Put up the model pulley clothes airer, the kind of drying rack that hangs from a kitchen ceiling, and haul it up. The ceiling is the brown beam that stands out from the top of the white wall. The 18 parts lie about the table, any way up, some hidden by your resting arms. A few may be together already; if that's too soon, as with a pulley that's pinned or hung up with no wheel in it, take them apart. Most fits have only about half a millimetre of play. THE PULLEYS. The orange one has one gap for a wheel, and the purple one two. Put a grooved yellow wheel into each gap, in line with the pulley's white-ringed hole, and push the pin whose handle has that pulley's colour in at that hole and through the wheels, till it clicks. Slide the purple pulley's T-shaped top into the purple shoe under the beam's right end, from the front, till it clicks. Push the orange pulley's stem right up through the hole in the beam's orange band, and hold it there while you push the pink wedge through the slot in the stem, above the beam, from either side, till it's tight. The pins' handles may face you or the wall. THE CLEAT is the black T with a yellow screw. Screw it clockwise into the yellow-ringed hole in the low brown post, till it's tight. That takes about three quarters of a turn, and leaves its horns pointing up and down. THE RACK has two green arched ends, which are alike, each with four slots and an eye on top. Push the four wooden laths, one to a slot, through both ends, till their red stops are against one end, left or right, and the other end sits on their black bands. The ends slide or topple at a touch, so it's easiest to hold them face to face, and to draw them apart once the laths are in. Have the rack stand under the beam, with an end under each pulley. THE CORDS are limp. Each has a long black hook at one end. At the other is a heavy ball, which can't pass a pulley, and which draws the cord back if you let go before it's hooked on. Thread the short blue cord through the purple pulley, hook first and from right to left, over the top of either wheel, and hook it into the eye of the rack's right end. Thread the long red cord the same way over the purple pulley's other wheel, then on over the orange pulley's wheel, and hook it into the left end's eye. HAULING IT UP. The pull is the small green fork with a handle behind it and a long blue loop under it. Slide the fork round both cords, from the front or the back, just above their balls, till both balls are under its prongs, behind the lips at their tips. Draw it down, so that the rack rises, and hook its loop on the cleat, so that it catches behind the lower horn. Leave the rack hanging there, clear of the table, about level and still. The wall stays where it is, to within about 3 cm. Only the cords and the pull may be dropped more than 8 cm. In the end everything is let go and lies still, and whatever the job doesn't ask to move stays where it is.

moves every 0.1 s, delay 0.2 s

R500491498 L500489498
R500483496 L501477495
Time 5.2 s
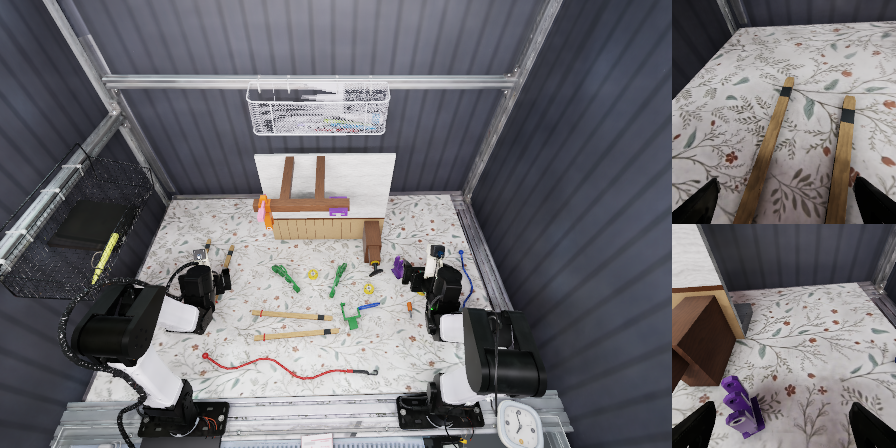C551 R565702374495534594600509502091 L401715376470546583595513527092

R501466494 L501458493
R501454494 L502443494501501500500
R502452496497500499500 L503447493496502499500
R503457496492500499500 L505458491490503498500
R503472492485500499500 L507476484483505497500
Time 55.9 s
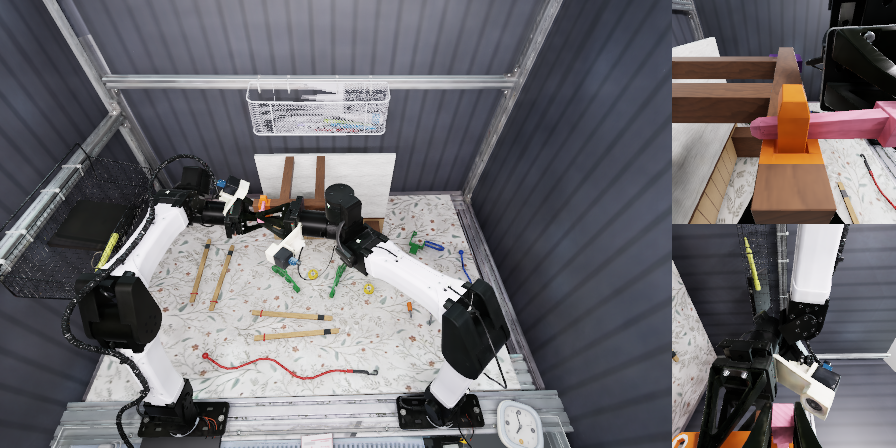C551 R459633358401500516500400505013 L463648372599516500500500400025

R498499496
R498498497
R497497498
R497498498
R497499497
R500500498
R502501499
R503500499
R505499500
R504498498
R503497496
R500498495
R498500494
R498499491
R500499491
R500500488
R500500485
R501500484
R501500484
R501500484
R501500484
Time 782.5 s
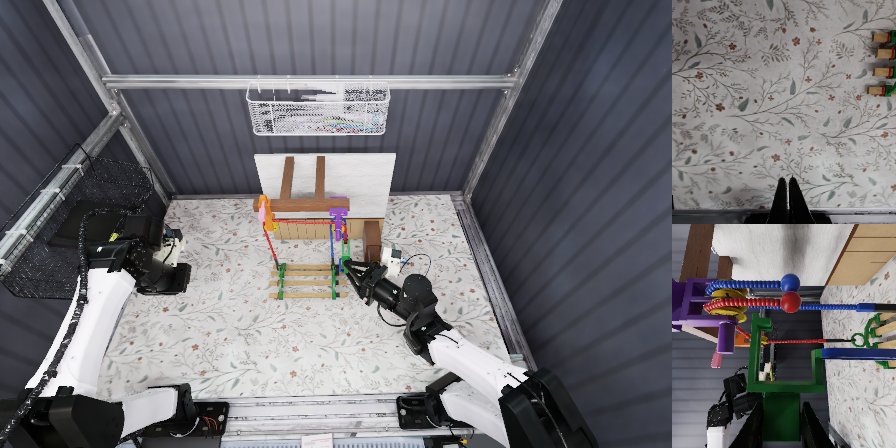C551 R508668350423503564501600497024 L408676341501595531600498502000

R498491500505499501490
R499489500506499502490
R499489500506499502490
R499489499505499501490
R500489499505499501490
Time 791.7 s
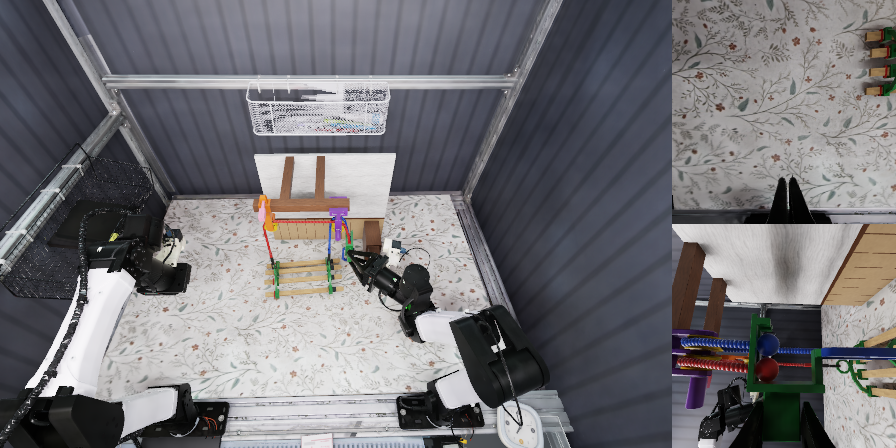C551 R510675361423497563498600503024 L408676341501595531600498502000

R514522497493500501490
R515521497493500501490
R515520496493499502490
R516519496493499502490
R516519496493500502490
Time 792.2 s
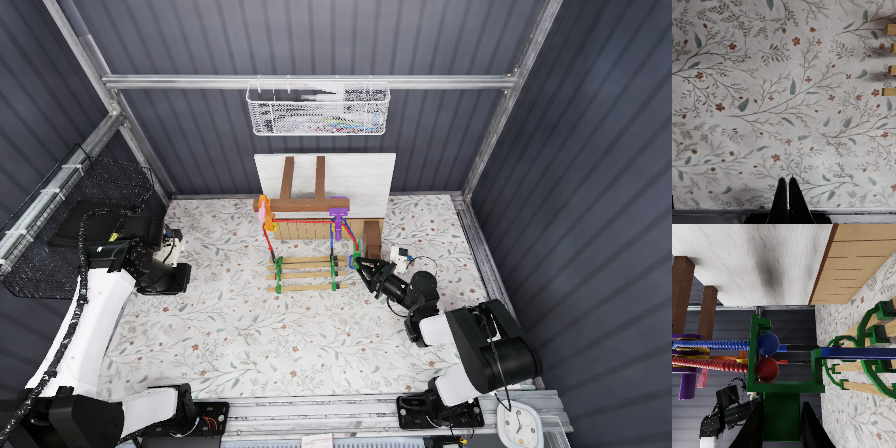C551 R516681359422498563496600498024 L408676341501595531600498502000

R516517496493500503490
R515514496493500503490
R516513497493500503490
R516511496493500503490
R515510496494499502490
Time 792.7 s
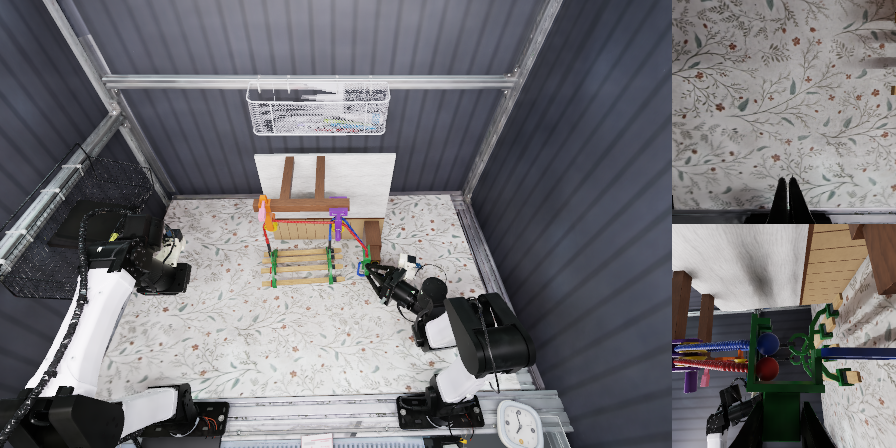C551 R523686358423500564493599492024 L408676341501595531600498502000

R510508498495499502490
R509509498494500502490
R508508498494500502490
R508508499494500501490
R509507500495501501490
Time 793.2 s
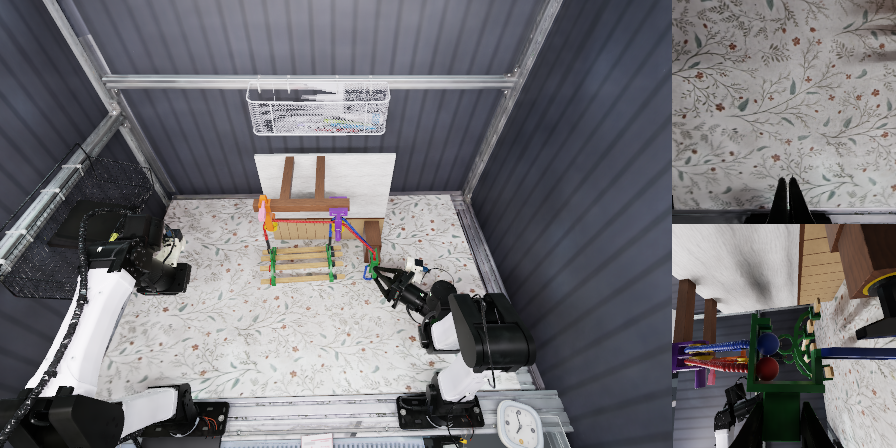C551 R527687356422500563491599489024 L408676341501595531600498502000

R508507500495501501490
R507507500495501501490
R507506500495501502490
R507506500495501502490
R507506501495501501490
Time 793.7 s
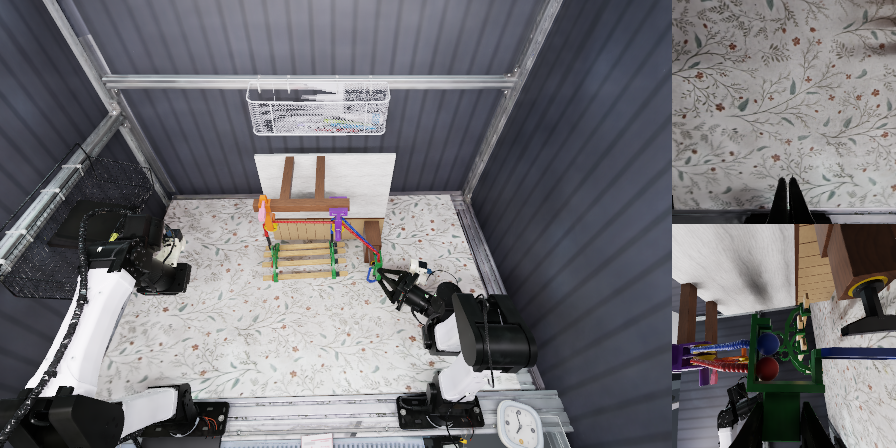C551 R530687355422500562490599488024 L408676341501595531600498502000

R506507502495501501490
R504507502495502501490
R503507502495502501490
R503507503495502501490
R503507503495502501490
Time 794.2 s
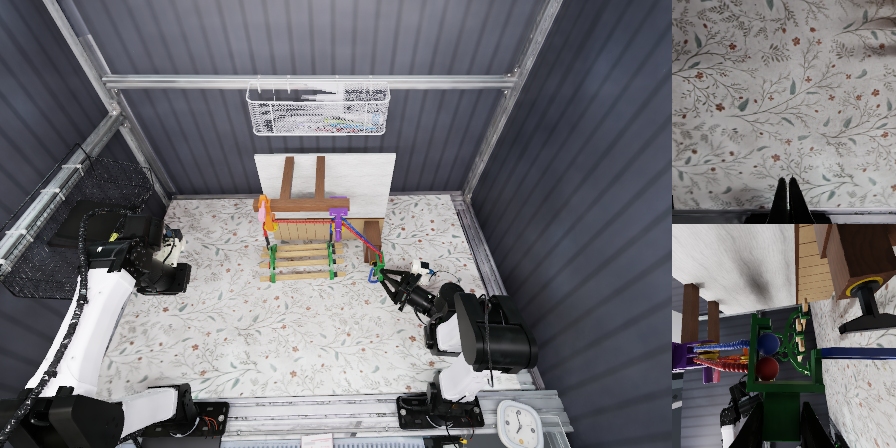C551 R531687355421500562490599487024 L408676341501595531600498502000

R503506503495502501490
R502506503496502500490
R502505502497501500490
R502502502
R501500502
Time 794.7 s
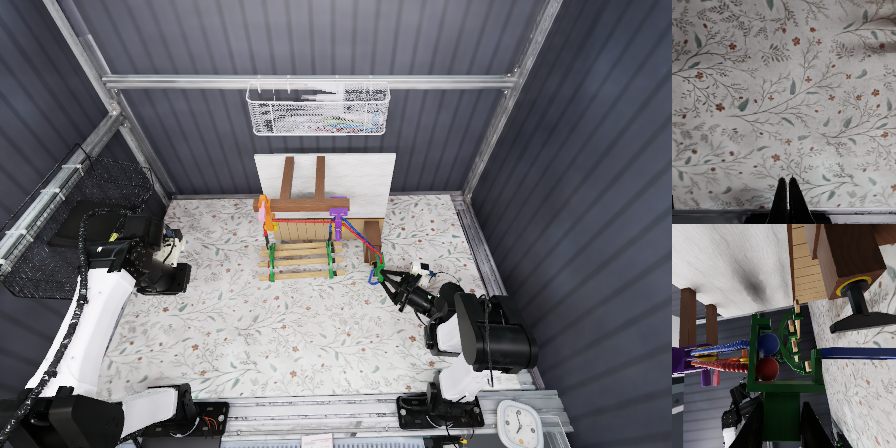C551 R531689355422502562489598483024 L408676341501595531600498502000

hold
R500498501
R500498501
R500498501
R500498501
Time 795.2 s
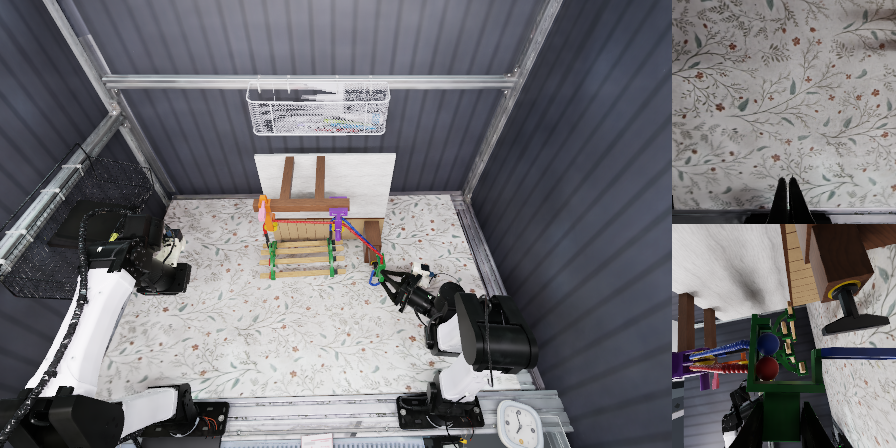C551 R532689355422503563489598482024 L408676341501595531600498502000

R500498501
R500498501
R500498501
hold
hold
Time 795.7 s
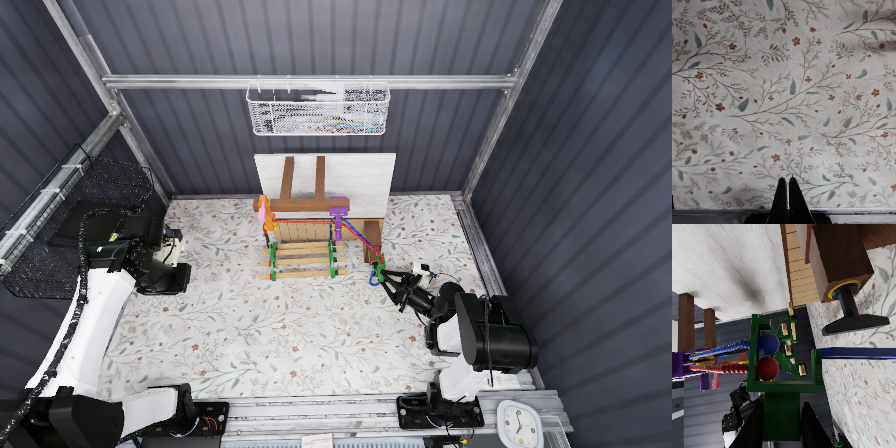C551 R532689355422503563489598482024 L408676341501595531600498502000

hold
hold
hold
hold
hold
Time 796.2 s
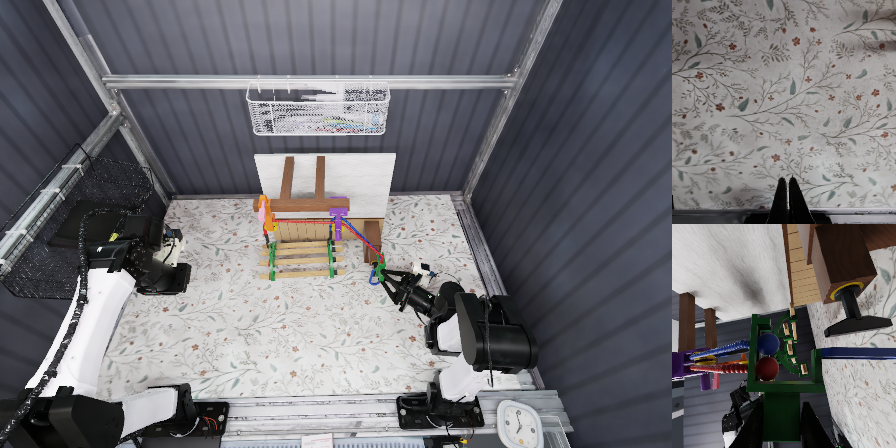C551 R532689355422502563489598483024 L408676341501595531600498502000

hold
hold
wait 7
R500500502500501501490
R501501504
R501501505499502502490
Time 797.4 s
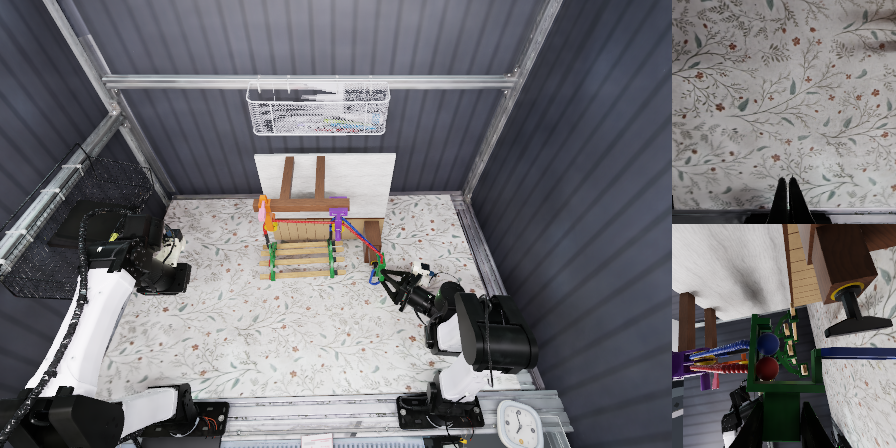C551 R532689355422502563489598483024 L408676341501595531600498502000

R502501506498503502490
R502500504498503502490
R501500504498502502490
R501500503
R501501502
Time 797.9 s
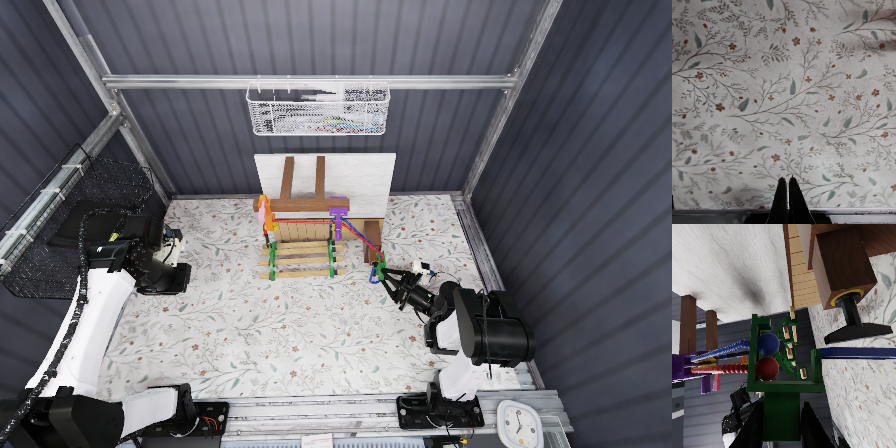C551 R532689357423502564488598483024 L408676341501595531600498502000

R500501503
R500501505
R500501507
R499501507
R499501507
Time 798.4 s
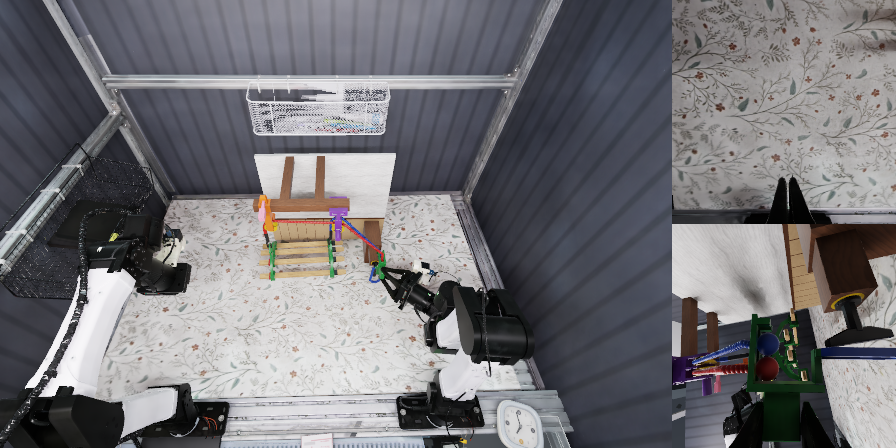C551 R532689358423501564488598483024 L408676341501595531600498502000

R499501507
R499501507
R499502507
R499503507
R499503508
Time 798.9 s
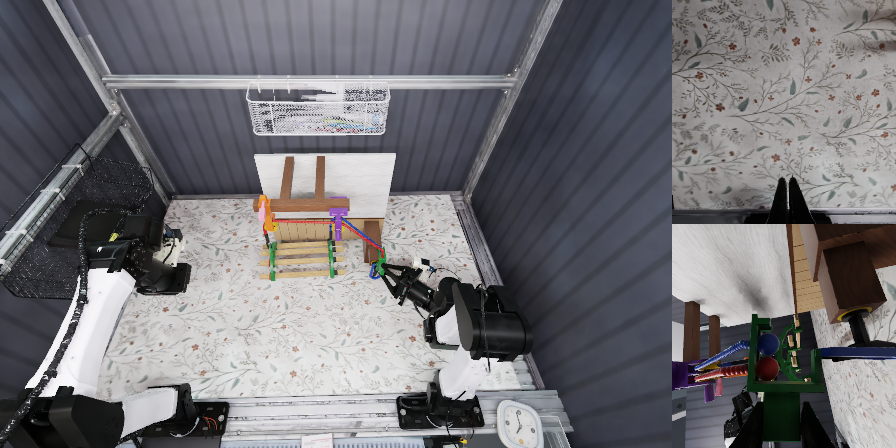C551 R533689360423501564487598484024 L408676341501595531600498502000

R499503508
R499503509
R500502509
R500502509
R499503508
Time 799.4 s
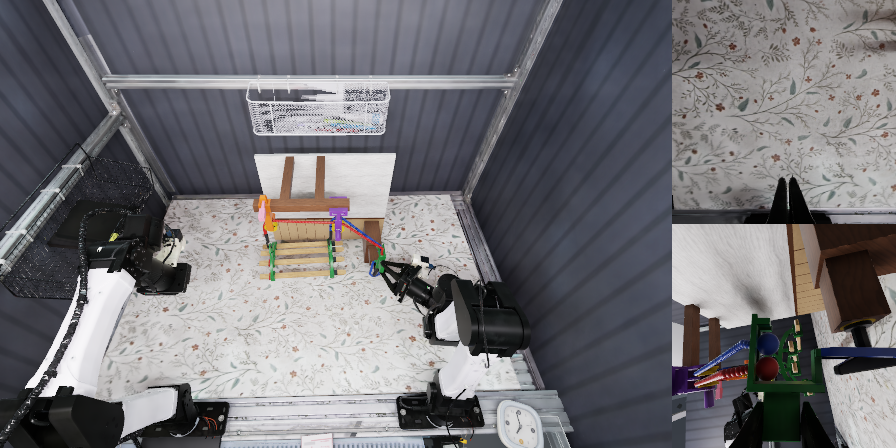C551 R533689363423500564487598484024 L408676341501595531600498502000

R499505507496501500490
R499507505496501500490
R499507504496501500490
R499507502496501500490
R499506502496501500490
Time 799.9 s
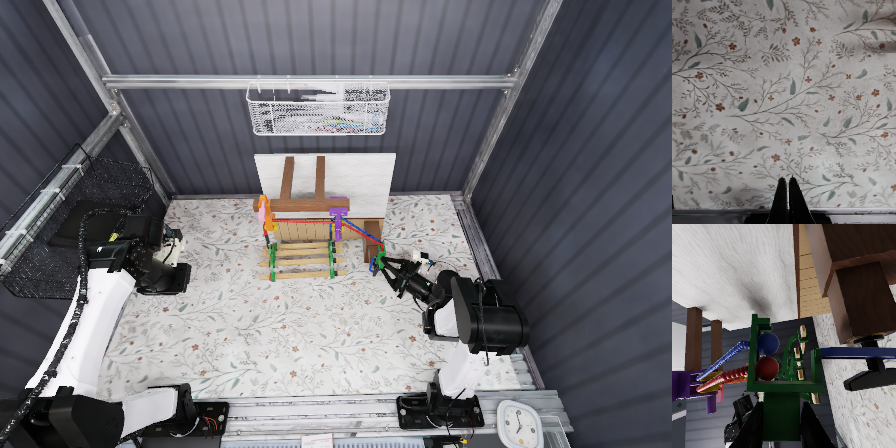C551 R533688365423500564487598485024 L408676341501595531600498502000

R499506502497501500490
R499505502497501500490
R500504502
R500503501
R501502501
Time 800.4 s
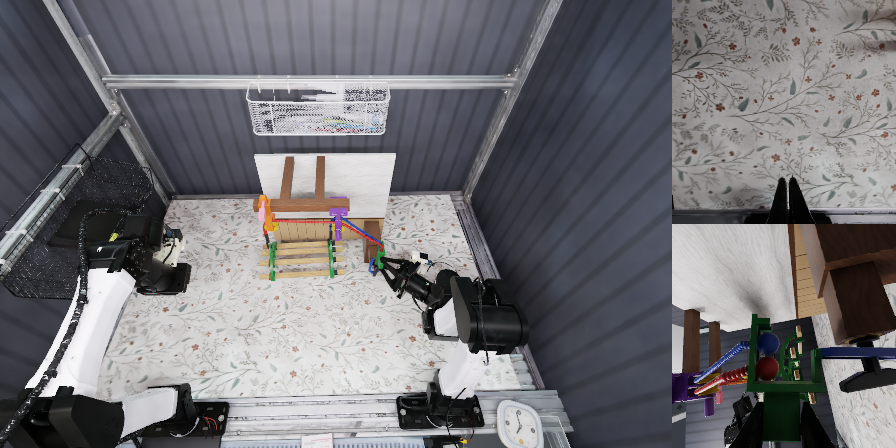C551 R532689365423501564487598483024 L408676341501595531600498502000

hold
hold
hold
hold
hold
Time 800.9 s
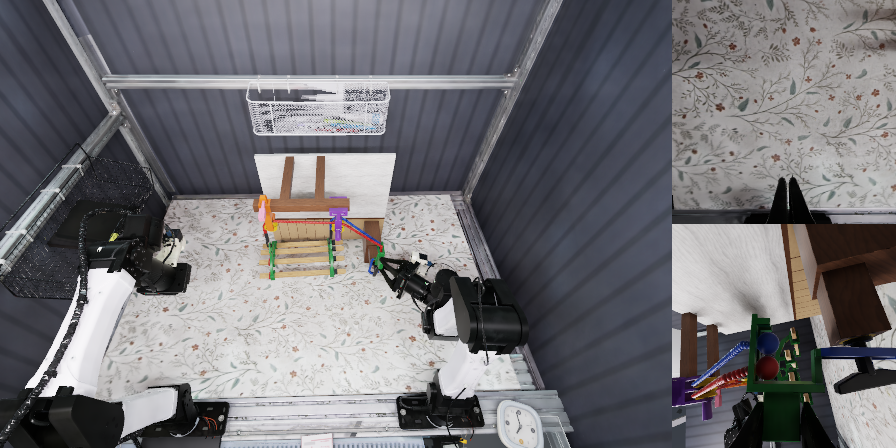C551 R532689365424502565487598482024 L408676341501595531600498502000

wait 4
R498498499500500495490
R496497499500501490490
R494495500500500486490
R493494500500499484490
R491500501498498482490
R490506500496498480490
R489509498495498478490
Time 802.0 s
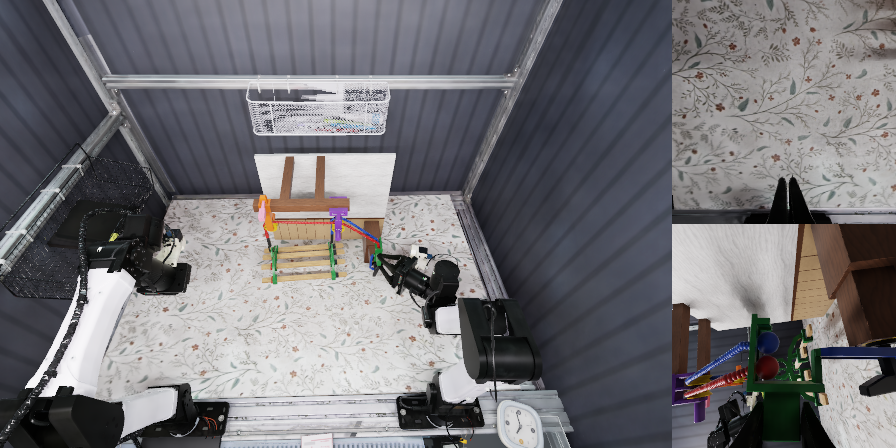C551 R530685366424509564500599486024 L408676341501595531600498502000

R489510497495498477490
R494509496496499483490
R495508496497499484490
R495506496498499486490
R495503497499499487490
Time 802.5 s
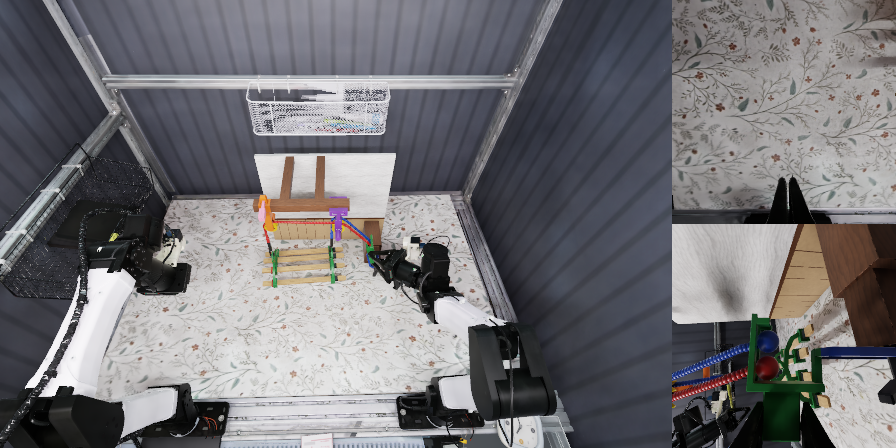C551 R525686366427530561525595484024 L408676341501595531600498502000

R494501497499499487490
R495500497500499487490
R497499497500500491490
R498498497500500492490
R498498497500500493490
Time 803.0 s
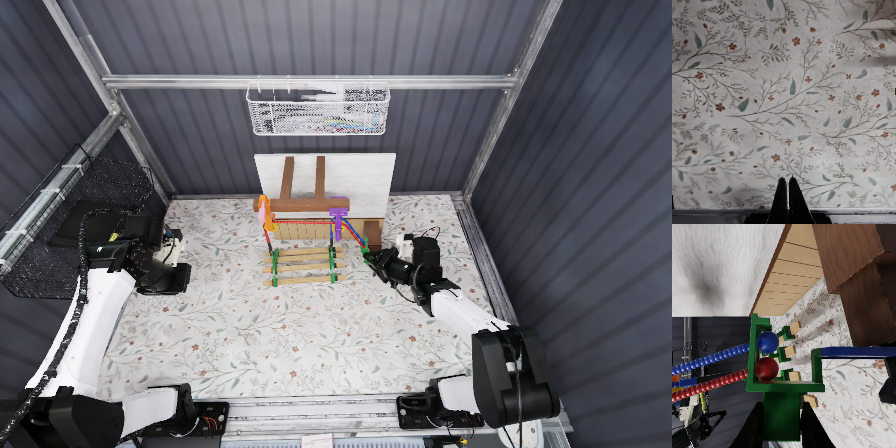C551 R522687367431542559541590484024 L408676341501595531600498502000

R497497497500499495490
R499496497501499497490
R500496497
R500495497
R500494498
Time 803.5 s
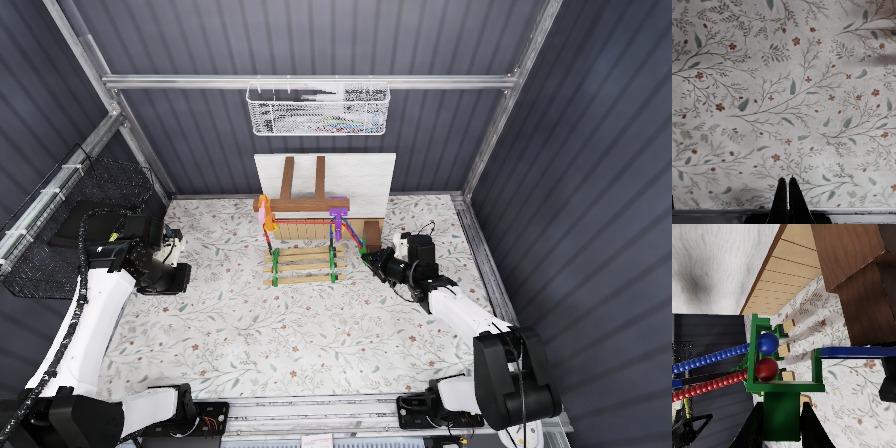C551 R521688366434546559546587483024 L408676341501595531600498502000

R500494498
R499494498
R499495499
R499496500
R499498500
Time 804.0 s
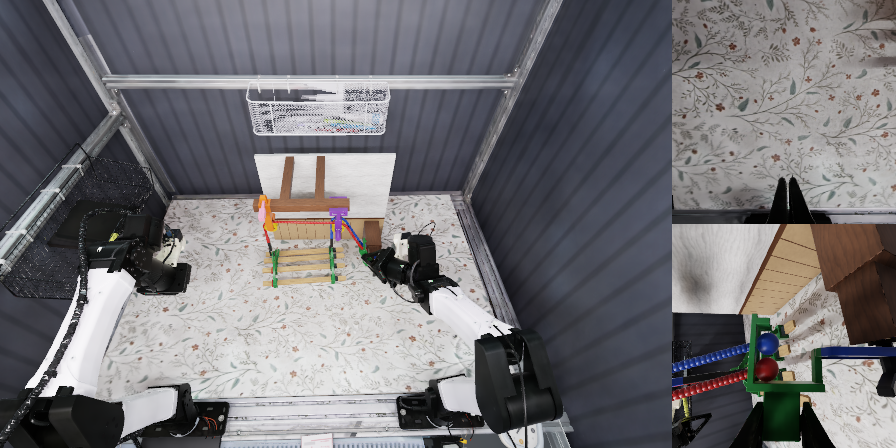C551 R522687366434547559546587483024 L408676341501595531600498502000

hold
hold
hold
hold
hold
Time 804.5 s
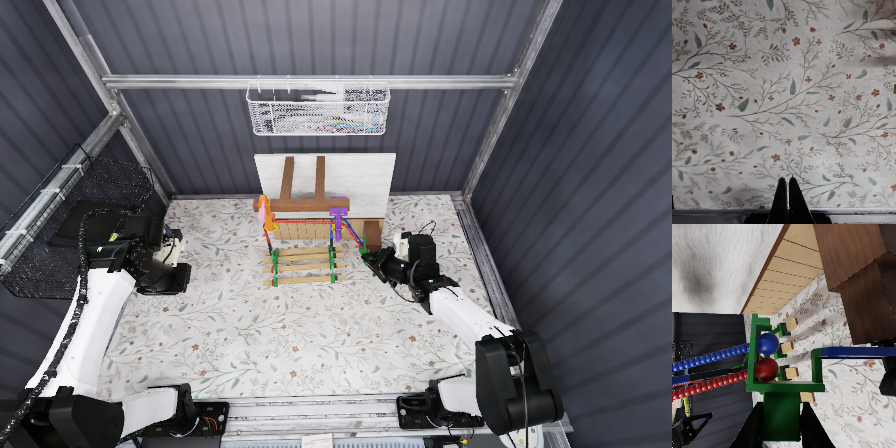C551 R522687366434546559546587484024 L408676341501595531600498502000

hold
hold
hold
hold
hold
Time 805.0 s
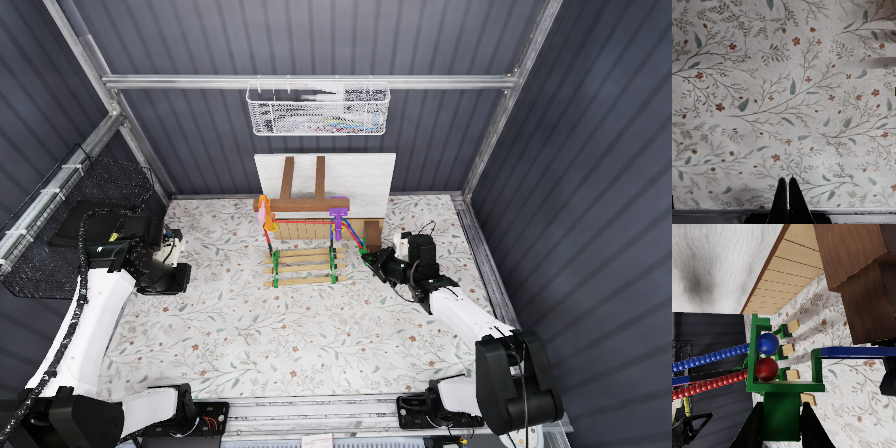C551 R522687366434546559546587484024 L408676341501595531600498502000

hold
hold
hold
hold
hold
hold
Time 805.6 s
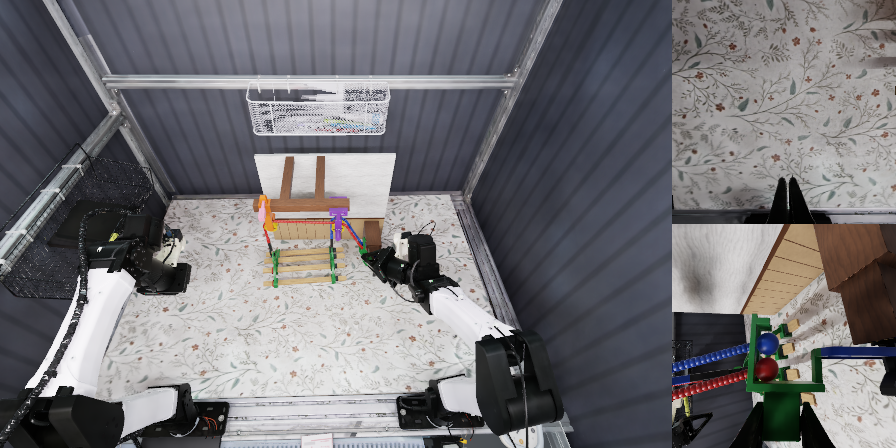C551 R522686366434546559546587484024 L408676341501595531600498502000

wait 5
R500500500500500500514
hold
hold
R499499500500500501489
R499499499500500501489
R499500499500500501494
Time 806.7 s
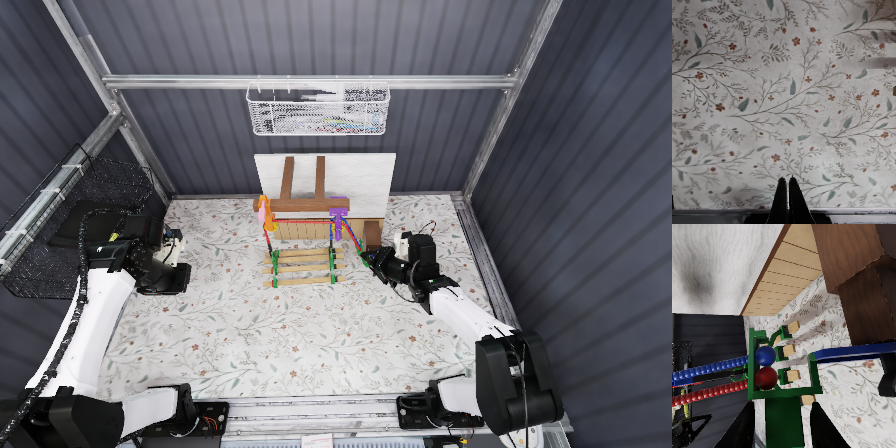C551 R522687366434547559547587484032 L408676341501595531600498502000

R498499499
R498499499
R498499499
R498499499
R498499499
R498499499500499500514
R498499499500498500514
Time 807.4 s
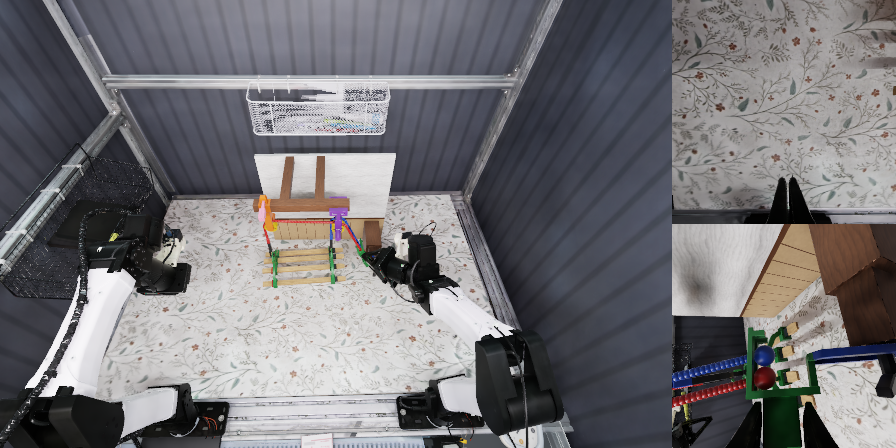C551 R522687366435547560546587483027 L408676341501595531600498502000

R499499499500499500508
hold
hold
hold
R502499500
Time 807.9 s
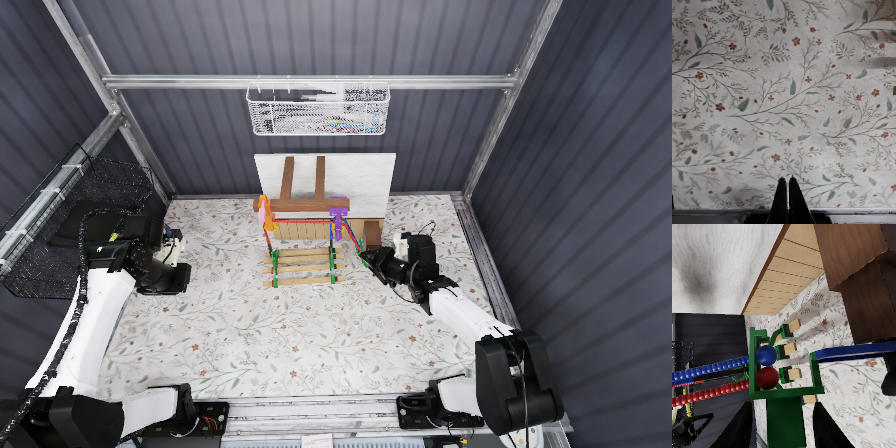C551 R521686366434546559546587483040 L408676341501595531600498502000

R503499500
R506498498
R508497496
R512494491
R514492486
R520488479
R523486473498497500500
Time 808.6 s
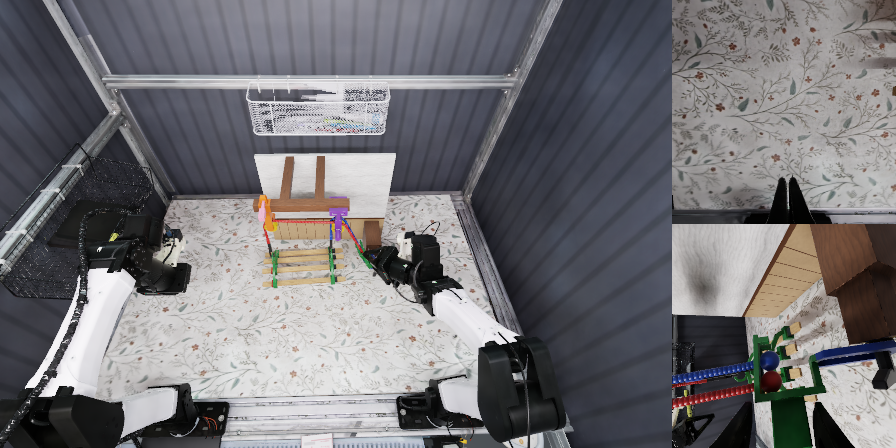C551 R525684365435546561546587484040 L408676341501595531600498502000

R528488472497496493500
R532496474494496484500
R533503478490493474500
R533508479489491467500
R531514475486488464500
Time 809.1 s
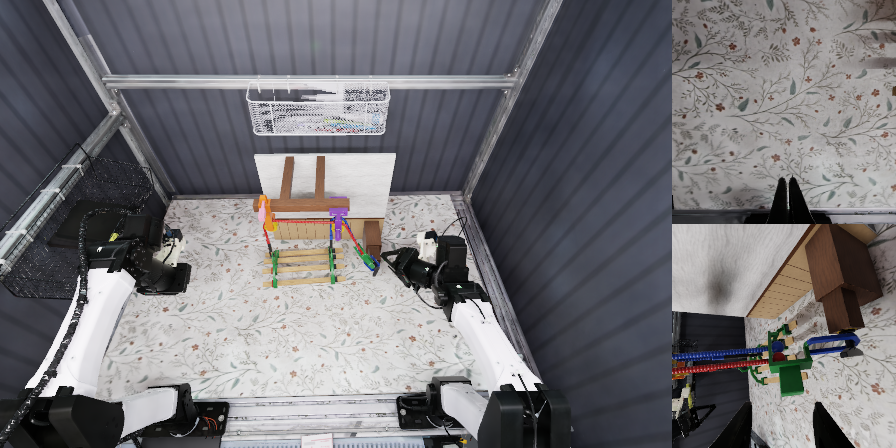C551 R535676359439549562552584486040 L408676341501595531600498502000

R532522470483487464500
R525525473483490473500
R517523478486494483500
R510520483489497490500
R507515489492499494500
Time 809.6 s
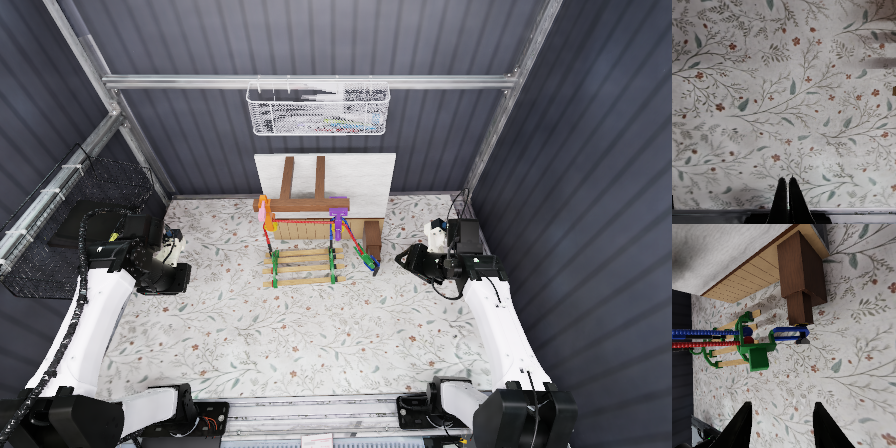C551 R544674354453572551580560490040 L408676341501595531600498502000

R506511493493500496500
R505509495494501497500
R504507496495501498500
R503503498
hold
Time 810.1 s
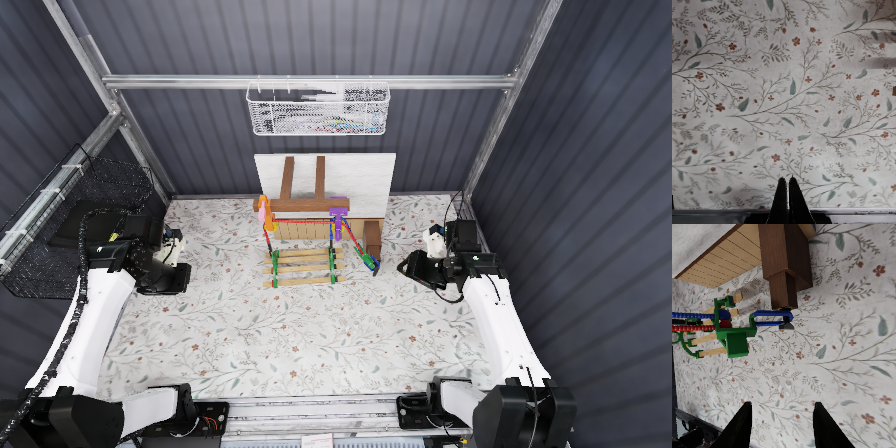C551 R546678350456578545584554488040 L408676341501595531600498502000

hold
hold
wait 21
L500500500500500500540
L500500500500500500540
L500500500500500500530
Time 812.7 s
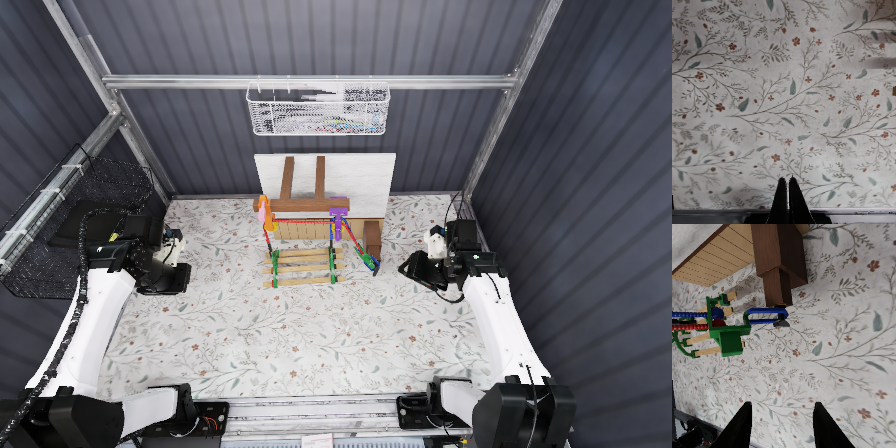C551 R546678350457579544584553487040 L408676341501595531600498502015

L500500500500500500506
hold
hold
hold
hold
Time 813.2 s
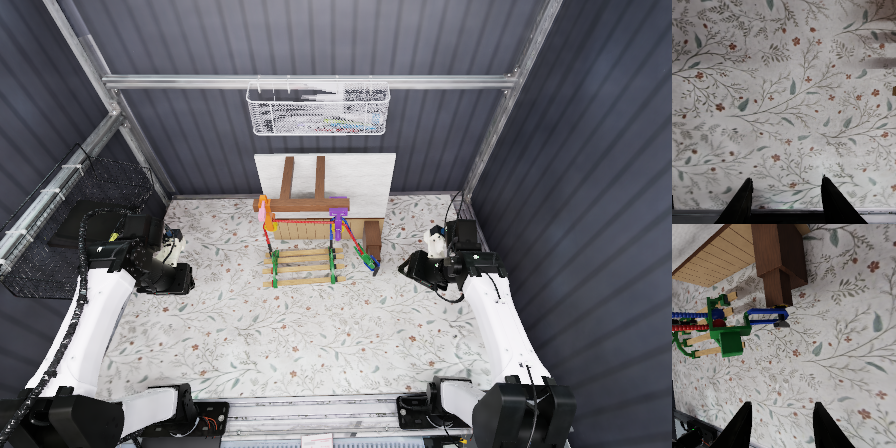C551 R546678350457579544584553487040 L408676341501595531600498502045

hold
hold
hold
hold
hold
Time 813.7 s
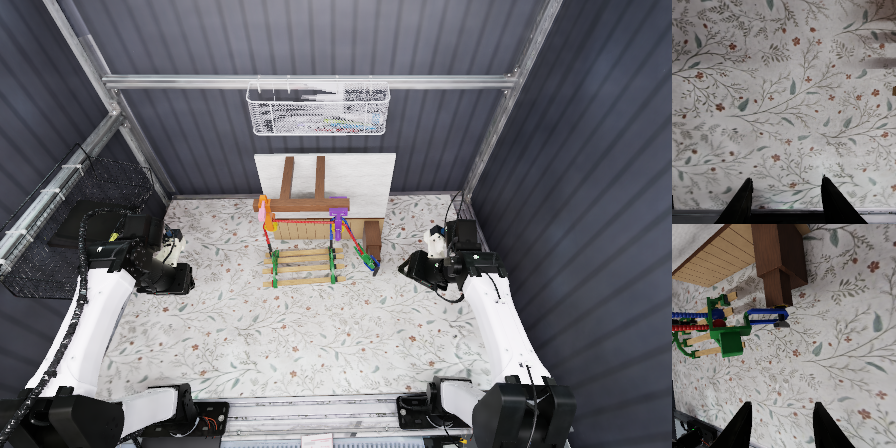C551 R546678350457579544584553487040 L408676341501595531600498502045

hold
hold
hold
hold
hold
